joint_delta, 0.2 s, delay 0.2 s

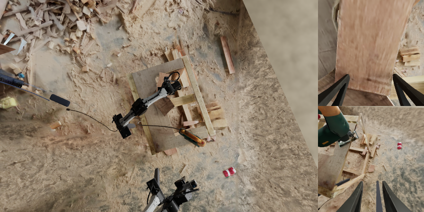R joints 5 56 56 -53 -4 5, 262 -277 903, 59 11 -80, 5 -99 -10, 40. L joints 5 138 125 -76 -13 -59, 470 388 763, 1 23 -97, 90 -42 -9, 90. Camera 280 156 2164, 6 10 -99, 88 -48 0

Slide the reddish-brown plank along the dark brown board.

R500500500500500500501 L466501462563425485501
